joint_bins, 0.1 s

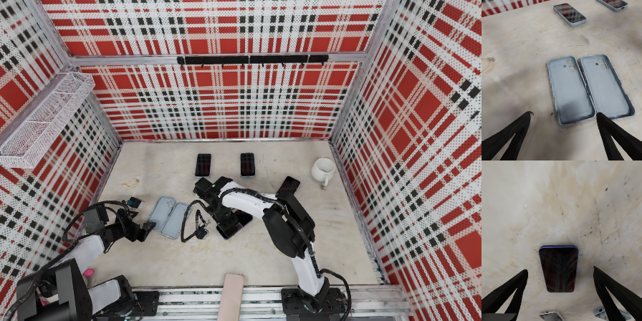R joints 50 116 90 -62 1 -79, 249 -9 53, 1 0 -100, 77 63 1, 94. L joints 22 68 21 -8 37 40, 274 308 53, 65 -38 -66, -50 -87 1, 96. Camera -119 -69 881, 64 -1 -77, -1 -100 0

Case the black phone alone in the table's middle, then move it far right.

128 128 128 128 128 128 250 128 128 128 128 128 128 255
